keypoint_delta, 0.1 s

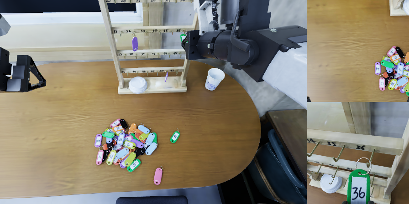R 102 268 386, -33 52 79, 94 14 30, 20. L -274 238 209, 0 89 46, 100 0 2, 93. Camera 548, 1 83 56, 100 -1 0

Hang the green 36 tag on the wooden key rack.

R501504499505498503496498499 L500500500504500500495500500
